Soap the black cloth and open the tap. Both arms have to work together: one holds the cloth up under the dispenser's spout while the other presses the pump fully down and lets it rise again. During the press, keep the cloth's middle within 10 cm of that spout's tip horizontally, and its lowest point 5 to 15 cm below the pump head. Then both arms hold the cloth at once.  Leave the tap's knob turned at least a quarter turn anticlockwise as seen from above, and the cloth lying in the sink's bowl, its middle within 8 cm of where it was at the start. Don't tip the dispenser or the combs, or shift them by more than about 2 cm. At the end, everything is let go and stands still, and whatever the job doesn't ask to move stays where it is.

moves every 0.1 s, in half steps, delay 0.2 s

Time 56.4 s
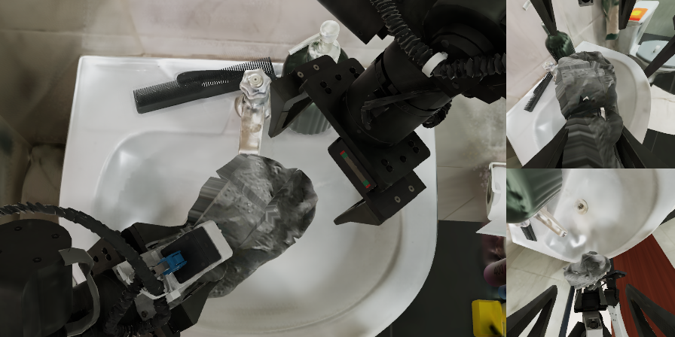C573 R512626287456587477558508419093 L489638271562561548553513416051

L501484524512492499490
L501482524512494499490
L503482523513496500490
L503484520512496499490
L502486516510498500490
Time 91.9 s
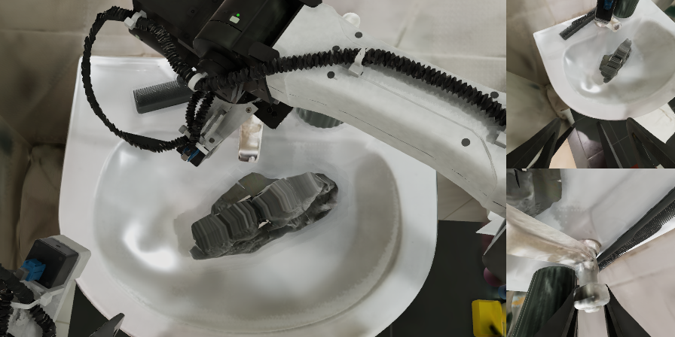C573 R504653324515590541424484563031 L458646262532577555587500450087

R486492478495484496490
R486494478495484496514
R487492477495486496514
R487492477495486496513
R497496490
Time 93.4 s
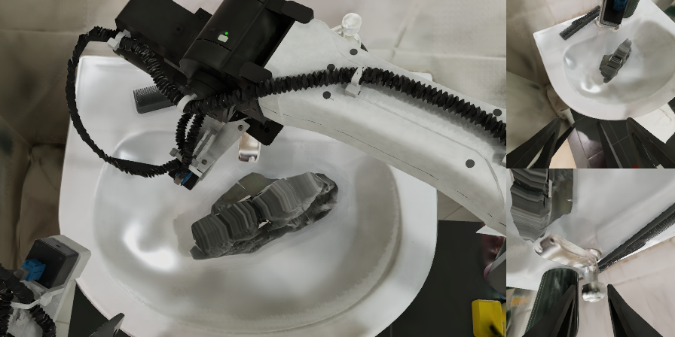C573 R500650317511592538420485559044 L458646262532577555587500450087

R485488484515546536505
R486488491516548541505
R482488493515550544505
R477490490517550545500
R474488489515550546500
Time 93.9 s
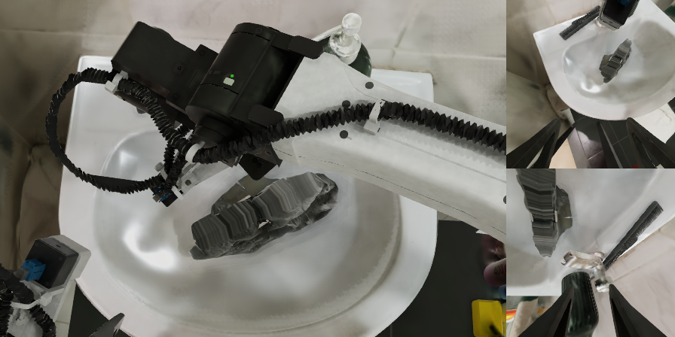C573 R501646309507591540439472574049 L458646262532577555587500450087

R476488488515550546500
R477488490515550546500
R478486491515550546500
R478486491515550546505
R478486491515550546505
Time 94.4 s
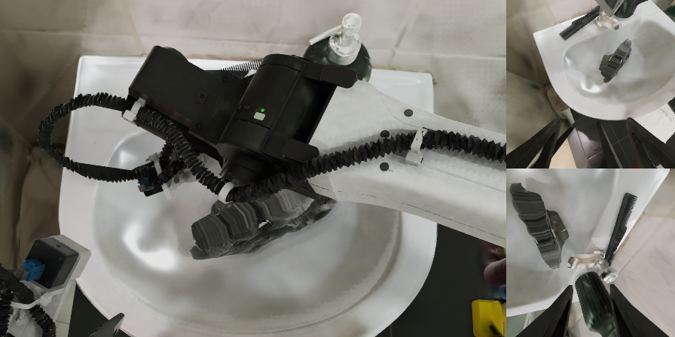C573 R500643305499590543464459584050 L458646262532577555587500450087

R487488492515550549505
R491490494515548549500
R502492499514544552506
R502490503515542556505
R506492505515540559508
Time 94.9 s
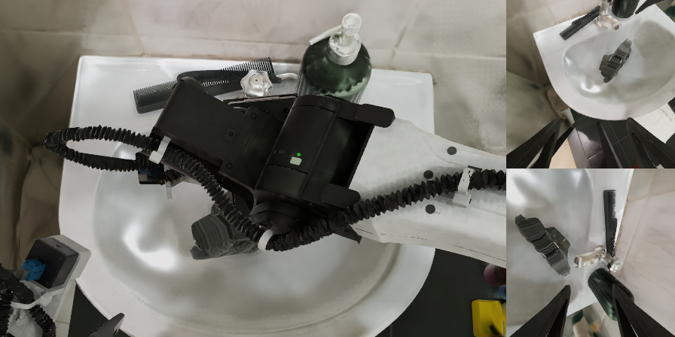C573 R502642300493587548495452587058 L458646262532577555587500450087

R503490508514540562506
R502488509516538564508
R503488510516538564505
R503486510514538565507
R502482513515540566505
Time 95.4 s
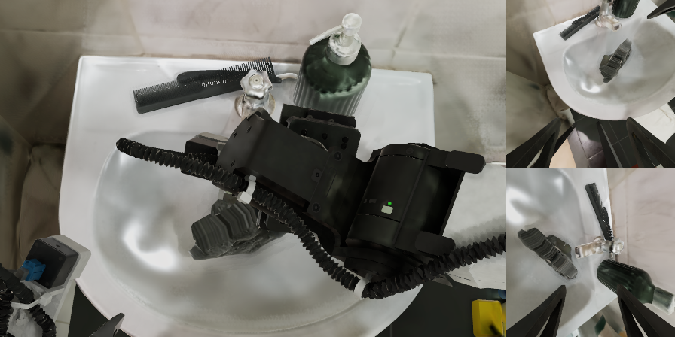C573 R510642297480582554527452583072 L458646262532577555587500450087

R504482515514538568507
R508482517514536568505
R510482517512534569506
R512480519510530570500
R514478525510530573506
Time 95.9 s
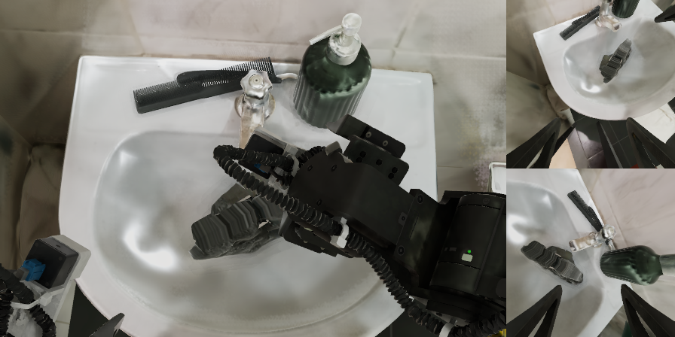C573 R516643295469574560550459576081 L458646262532577555587500450087

R516478528508528574500
R515476526508524577506
R514474522506522578500
R515472529512520576500
R515472534517516575500
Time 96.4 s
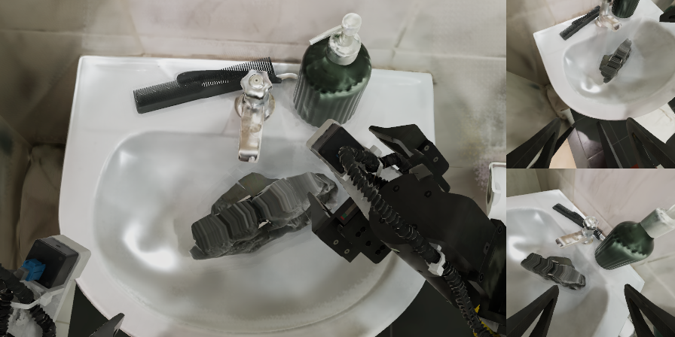C573 R525646296458561567572478566091 L458646262532577555587500450087

R506466531516512561500
R501472532520508550500
R499478531521506541500
R510492530521506534500
R513492528520504530500
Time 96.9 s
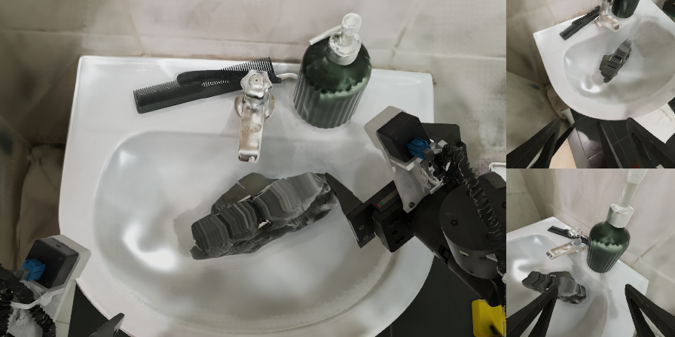C573 R529645300449546573580493560091 L458646262532577555587500450087

R510482523519502528500
R505478516518502524500
R507482512517500522500
R510488513517502520500
R515496514515502516500
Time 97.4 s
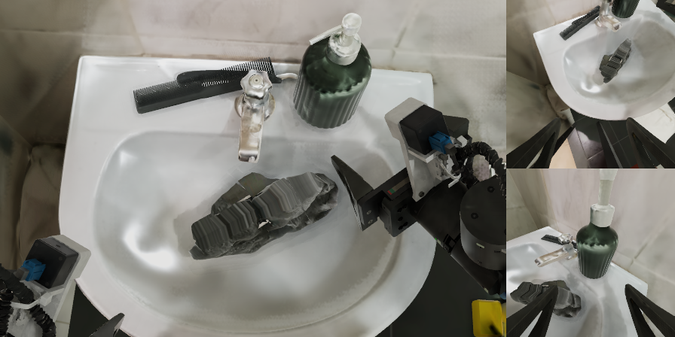C573 R531646304447535577582497557091 L458646262532577555587500450087

R516492511515502516500
R509486506514500515500
R508486501511500514500
R506488498508500511500
R509492498507500510500
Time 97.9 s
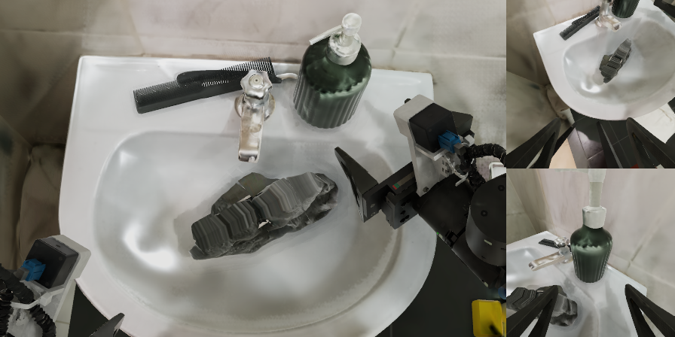C573 R532647307447529579582498556091 L458646262532577555587500450087

R510498497506500508500
R510498497505502506500
R506494498505502506500
R500480503507502510500
R497478502508500511500
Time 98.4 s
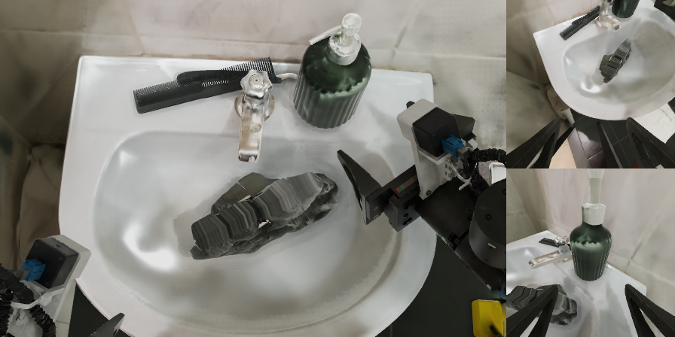C573 R534649306447530579582497557091 L458646262532577555587500450087

R498482501504500509500
R498486501502500506500
R500488503
R500492503
R500492503
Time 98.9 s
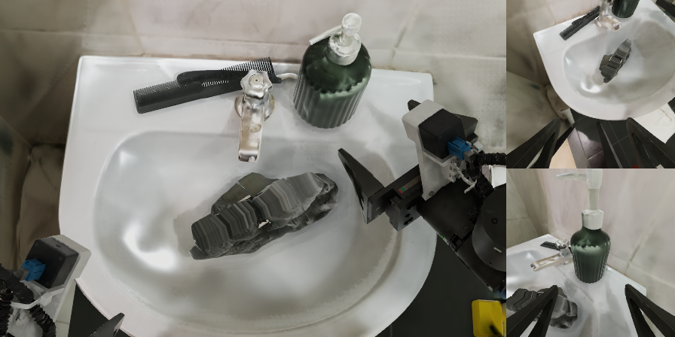C573 R533647306446526580582498557091 L458646262532577555587500450087

R498492501
R498492501
R498492501
R498494501
R498494501
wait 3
R500504500
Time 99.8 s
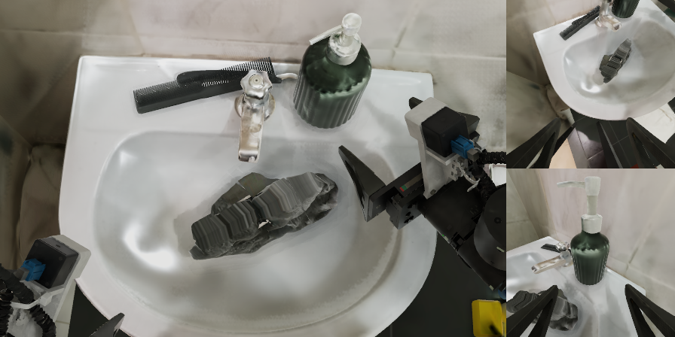C573 R533646306446525580583499556091 L458646262532577555587500450087

R500504500
R491508512
R484510522
R465514544
R453526558
R452544559496498491500
R457552553494498489500
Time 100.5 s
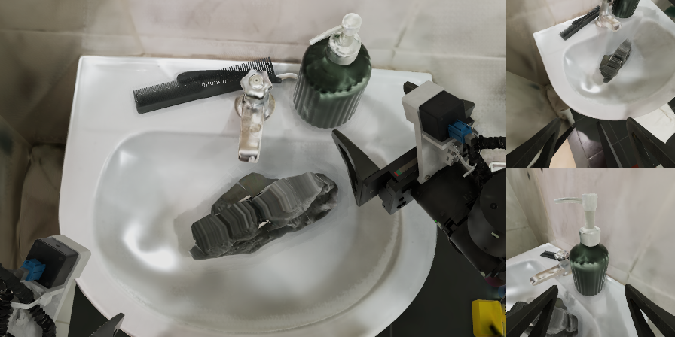C573 R530643311446521581583501555091 L458646262532577555587500450087

R465552539493496488500
R470550533494496489500
R480546520494496489500
R488544511494498489500
R494540502494498489493
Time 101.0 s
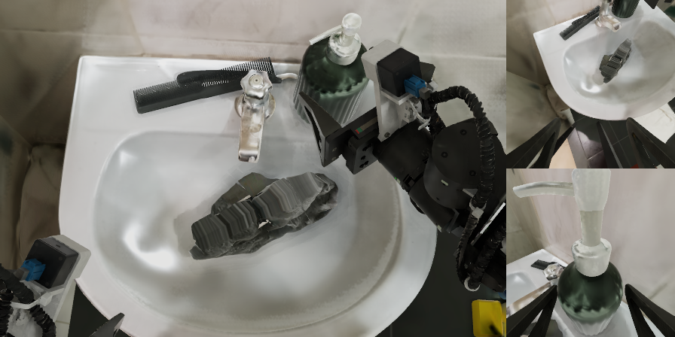C573 R523645322445520581583502555091 L458646262532577555587500450087

R496536501494498489493
R496536501494498489500
R496536501496498491500
R497530500496498491500
R499520498498498494500
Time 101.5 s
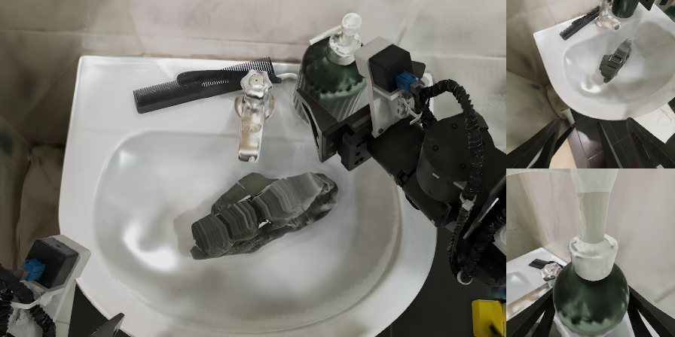C573 R522647322445523581583502556085 L458646262532577555587500450087

R500506500500500497487
R498500501502500499487
R498500501502500499493
hold
hold
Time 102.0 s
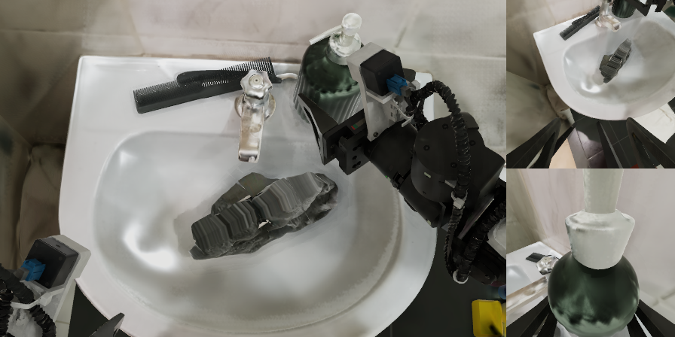C573 R522650322445525580583500556075 L458646262532577555587500450087

hold
R500498500502500499505
hold
hold
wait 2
R498500497
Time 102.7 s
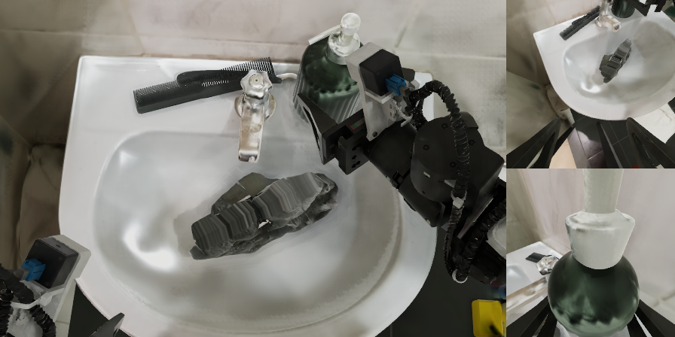C573 R521650322445525580582500557075 L458646262532577555587500450087

R494500495
R488500491
R483500488
R479498486
R476500481
R474500479
R474500479
R480500483
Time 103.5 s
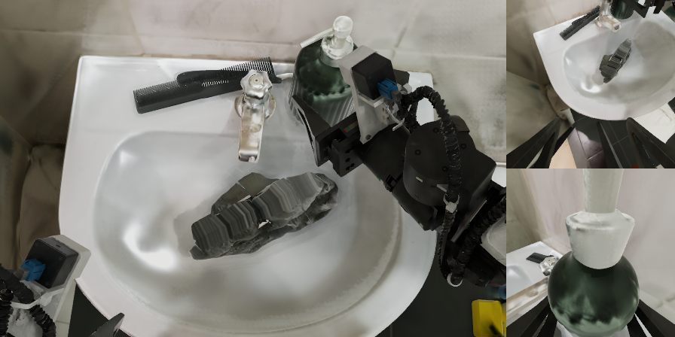C573 R520650321446525580583498556075 L458646262532577555587500450087

R484500485
R489500488
R492500489
R492500489
R492500489
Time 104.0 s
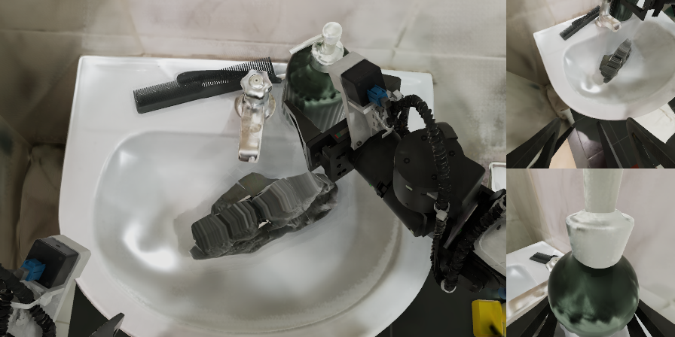C573 R518650320446525581583498556075 L458646262532577555587500450087

R492500489
R494500492498498504514
R496500495498500504508
hold
R502500503
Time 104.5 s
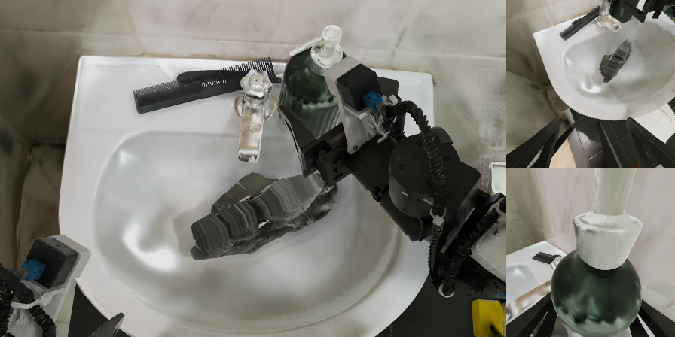C573 R516650318445525580582498557085 L458646262532577555587500450087

R502500503
R502500503
R502500503
R502498503500500500507
R502498503500500500507
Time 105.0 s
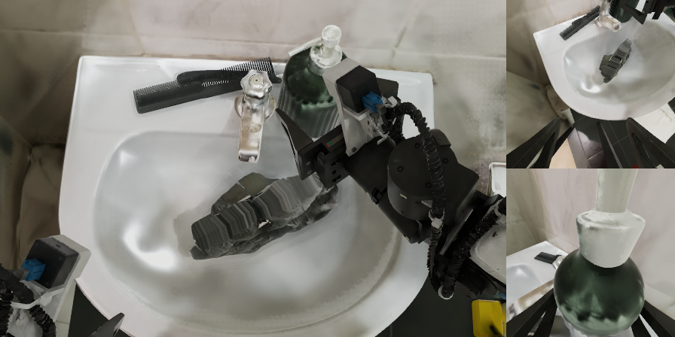C573 R516650318446525580583499556083 L458646262532577555587500450087

R501496502
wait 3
R502496499
R505496496
R514492479
R527488462
R542480446
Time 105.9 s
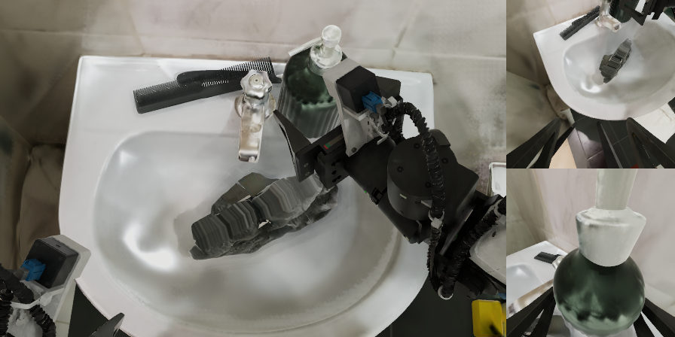C573 R516651318446525580583499556089 L458646262532577555587500450087

R543462437504500505500
R539438438502500506500
R537426439497500502500
R534414442488498494500
R534424439477496483500
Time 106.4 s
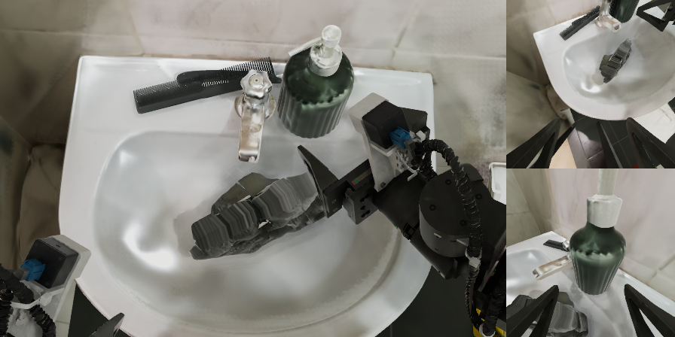C573 R523646306443529577580499559089 L458646262532577555587500450087

R535464446472496473500
R534504452469496466500
R524538469473498468500
R517540477481498474500
R511528484488498484500
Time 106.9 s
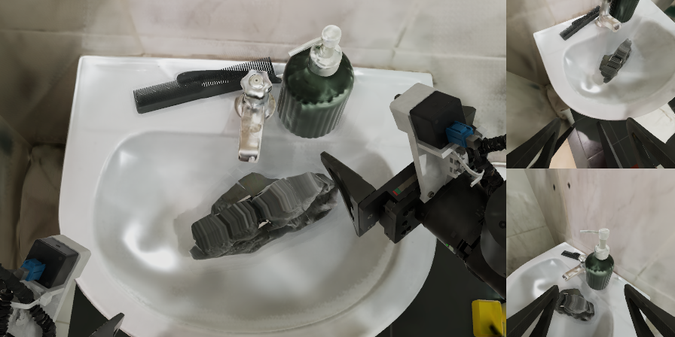C573 R526630299442534574579502561089 L458646262532577555587500450087

R503508490494498492500
R500496493
R496488495
R495484496
R496486498
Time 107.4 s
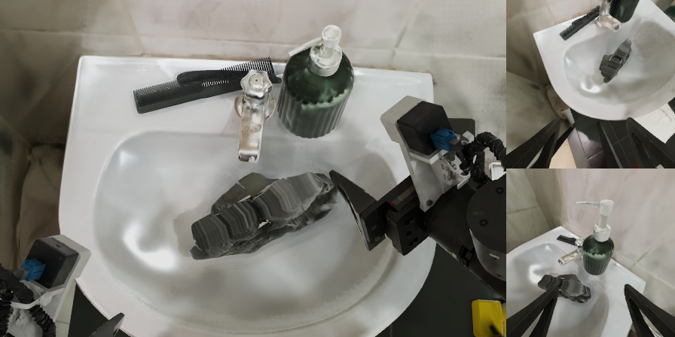C573 R529636297446546570579498562089 L458646262532577555587500450087

R497492500
hold
hold
hold
hold
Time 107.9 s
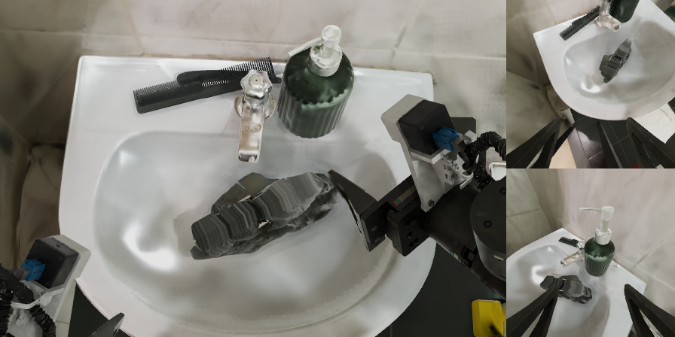C573 R528634297445545570578499562089 L458646262532577555587500450087

hold
hold
hold
hold
hold
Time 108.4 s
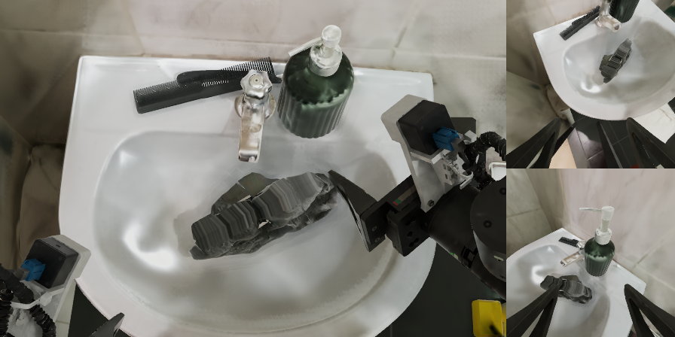C573 R528634296445545570578499562089 L458646262532577555587500450087

hold
hold
hold
hold
hold
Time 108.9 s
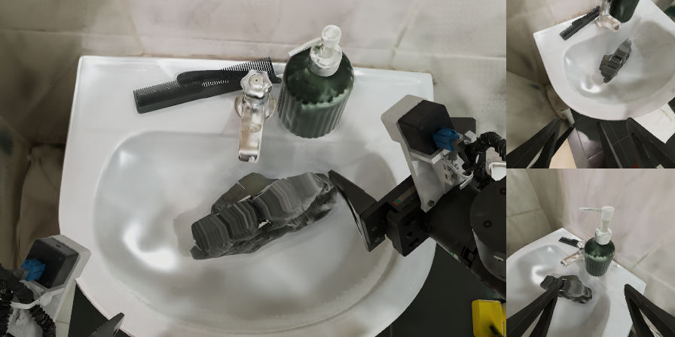C573 R528634296445545570578499562089 L458646262532577555587500450087

done
